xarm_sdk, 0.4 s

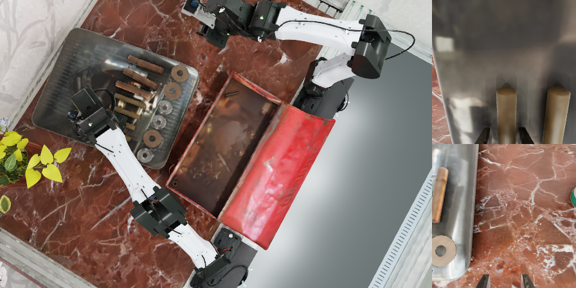R 362 -237 197, 65 13 -75, 17 -98 -2, 27. L 446 133 106, 15 3 -99, 15 -99 -1, 22. Camera 102 123 1292, 6 -10 -99, -86 -51 0
right.set_servo_cartesian([361.9, -236.7, 197.2, -178.6, -41.6, 9.0])
right.set_gripper_position(247)
left.set_servo_cartesian([446.1, 132.7, 105.9, -179.3, -8.8, 8.6])
left.set_gripper_position(202)

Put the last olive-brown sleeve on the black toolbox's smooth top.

right.set_gripper_position(238)
left.set_servo_cartesian([444.1, 138.0, 145.9, -180.5, -12.2, 7.5])
left.set_gripper_position(197)
